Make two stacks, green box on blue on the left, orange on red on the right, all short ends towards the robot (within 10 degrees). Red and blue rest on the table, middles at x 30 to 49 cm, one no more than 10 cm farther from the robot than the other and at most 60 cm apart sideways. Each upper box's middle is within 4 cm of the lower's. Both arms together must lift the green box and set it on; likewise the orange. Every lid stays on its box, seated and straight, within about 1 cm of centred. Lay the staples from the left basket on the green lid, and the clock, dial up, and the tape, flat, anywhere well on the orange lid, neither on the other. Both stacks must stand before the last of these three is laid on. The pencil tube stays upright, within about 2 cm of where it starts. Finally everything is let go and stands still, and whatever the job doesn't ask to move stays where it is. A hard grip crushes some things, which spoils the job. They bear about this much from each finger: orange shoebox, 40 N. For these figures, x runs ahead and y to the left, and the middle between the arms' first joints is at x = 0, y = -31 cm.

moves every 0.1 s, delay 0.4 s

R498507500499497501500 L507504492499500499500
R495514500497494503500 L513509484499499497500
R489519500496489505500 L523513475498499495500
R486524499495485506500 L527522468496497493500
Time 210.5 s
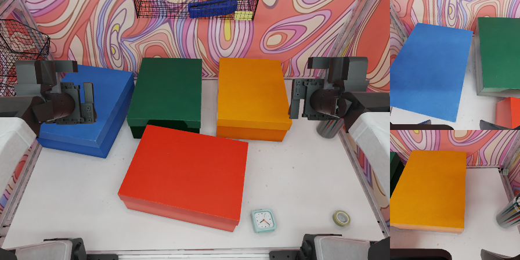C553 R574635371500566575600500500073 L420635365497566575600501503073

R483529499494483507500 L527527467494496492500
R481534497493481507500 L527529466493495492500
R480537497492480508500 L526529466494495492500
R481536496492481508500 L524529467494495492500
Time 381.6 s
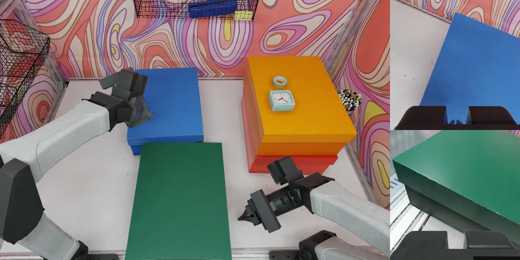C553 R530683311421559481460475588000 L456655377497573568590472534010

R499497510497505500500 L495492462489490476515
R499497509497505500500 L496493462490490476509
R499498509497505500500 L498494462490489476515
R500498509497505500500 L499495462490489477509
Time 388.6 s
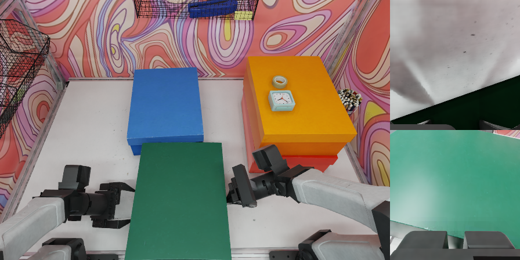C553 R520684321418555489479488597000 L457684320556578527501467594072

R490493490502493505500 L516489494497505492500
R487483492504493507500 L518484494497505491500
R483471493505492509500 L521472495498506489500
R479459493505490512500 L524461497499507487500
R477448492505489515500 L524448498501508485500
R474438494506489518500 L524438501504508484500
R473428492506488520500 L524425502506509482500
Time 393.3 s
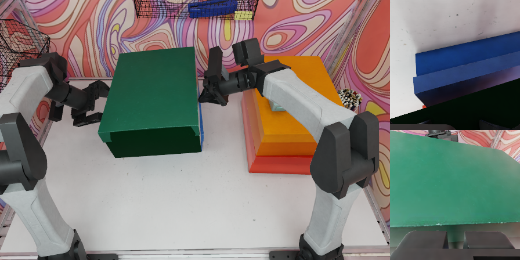C553 R501641389415549518510481598000 L439647387552581527495471596072

R476496505499492506500 L546476518504509485500
R475496503498491505500 L547476516503510486500
R474495501498491506500 L546476514503510486500
R474498499499490506500 L547478511503510486500
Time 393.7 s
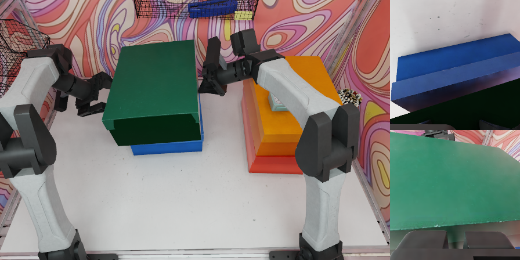C553 R501642400416550520513483598000 L439648397552581527494472596072

R474499496498490505500 L548479509503510486500
R473498496498490505500 L548479508503510486500
R473497492499489506500 L548478505503510486500
R472498489499489506500 L548479502503510486500
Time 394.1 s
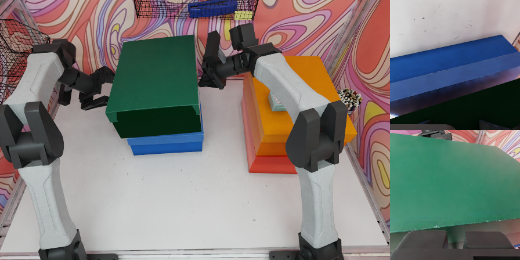C553 R501643406416551522515483597000 L439648402552581527494471596072

R472498487498488506500 L548479502503511486500
R472499488498488506500 L549480503503511486500
R471500488498488506500 L549481503504511486500
R471501487498488506500 L549481502504511486500
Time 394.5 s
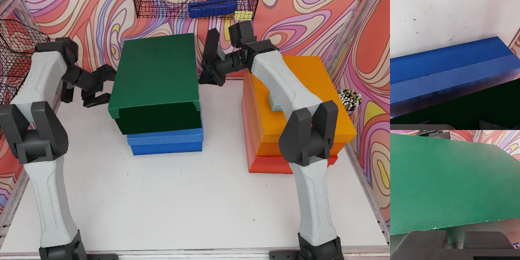C553 R501644410417551522516484597000 L439650406552580528493471596072

R471500485498488506500 L549478500504511487500
R471497483499488506500 L549476498504511487500
R472496480498488507500 L549475496504511487500
R471496480498488507500 L549476495503511487500
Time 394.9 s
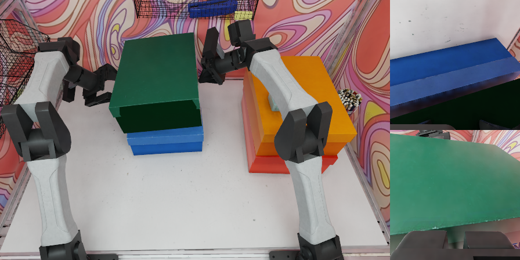C553 R501645412417552521515484598000 L439651408553580528493472596072

R471497479498488507500 L549476495503511487500
R471497479498488507500 L548476495503511486500
R471497479498488507500 L548477495503511487500
R471497479498488507500 L548477495503511487500
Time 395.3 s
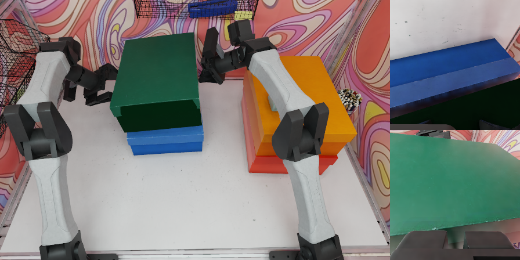C553 R501645413418552522515484598000 L439651409553580528493471595072

R470497479498488507500 L548477495503511487500
R470497479498488507500 L548478495504511487500
R470497479498488507500 L548478494504511487500
R470497479498488506500 L548478494503511486500
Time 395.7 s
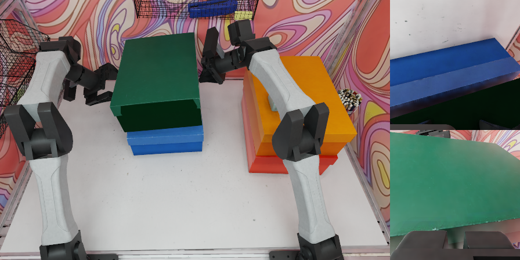C553 R501645413418552522515484597000 L439651409553580528493471596072

R470497478498488506500 L548478494503511486500
R470497479498488507500 L548478494503511486500
R471491476499488507500 L549478490503511487500
R472486474501487507500 L550477486504511487500
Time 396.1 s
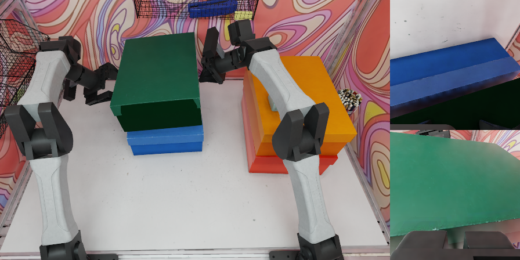C553 R501645413418552522515484597000 L439651409553580528493471595072

R472491474501487507500 L549478485505511488500
R472495474501488507500 L549469483506512488500
R472495474501488507500 L548468484507512489500
R472494472500488507500 L548475486507512489500
R471493471500488507500 L547481487506512489500
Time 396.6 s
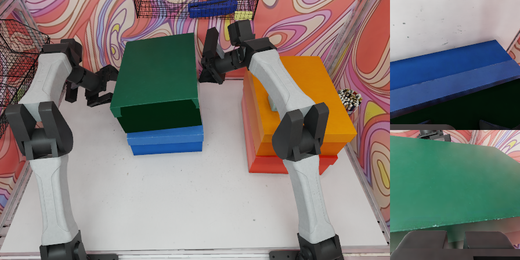C553 R501647413418553521515484598000 L439655409553580527492472596072

R471492471500488508500 L547488487503512490500
R480490476501490506500 L533495491501509493500
R488491480500493504500 L521502495500507496500
R488491480500493504500 L520502495500506497500
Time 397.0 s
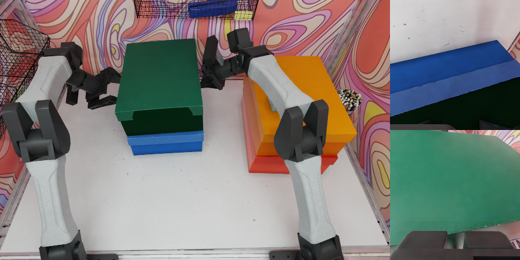C553 R502654414419554522516484597000 L440655409553579530493468595072

R495493484499495503500 L512507497499505498500
R501495486499496501500 L505512499498503499500
R505496489499497501500 L500516500498503500500
R509497490498498500500 L496519501497502501500
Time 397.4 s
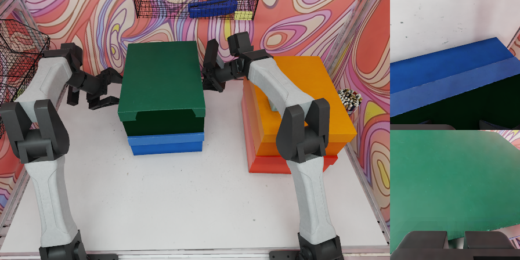C553 R503655414418553523516482597000 L440655409554578531494467594072

R511498492498500500500 L495521501497502502500
R513498495 L494522502496501502500
R512499496500501499500 L492516501497500502500
R512500499 L491511501
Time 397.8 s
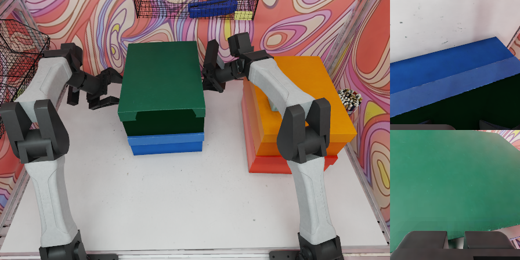C553 R503655413418553521515484598000 L440655409555578530494468594072

R513501500500501498500 L491507501498500501500
R513501501 L491505501
R513503502 L491503502500500501500
R512502503 L494503503
